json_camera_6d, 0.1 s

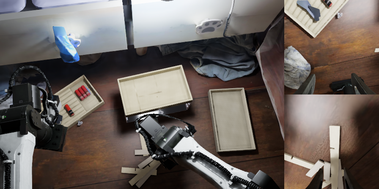R 71 197 901, -2 32 95, 63 74 -24, 36. L -260 134 786, 0 33 94, 99 11 -4, 60. Camera 967, 0 -32 -95
{"right": {"position": [0.071, 0.197, 0.901], "rotation": [0.774, -0.596, 0.215, 0.633, 0.737, -0.237], "gripper": 0.036}, "left": {"position": [-0.260, 0.134, 0.786], "rotation": [0.119, -0.938, 0.326, 0.993, 0.111, -0.042], "gripper": 0.060}}

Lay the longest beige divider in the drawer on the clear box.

{"right": {"position": [0.075, 0.201, 0.902], "rotation": [0.774, -0.597, 0.210, 0.633, 0.729, -0.261], "gripper": 0.035}, "left": {"position": [-0.260, 0.135, 0.785], "rotation": [0.118, -0.938, 0.327, 0.993, 0.110, -0.040], "gripper": 0.060}}
